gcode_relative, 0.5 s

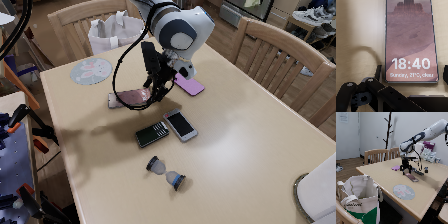R 550 58 7, -55 18 -81, 31 95 -1, 88. Camera 372 -423 533, 31 55 -78, 87 -49 -1

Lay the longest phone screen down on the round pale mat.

G91 G1 X-0.3 Y0.3 Z0.6 A0.0 B0.0 C0.0 S87.8
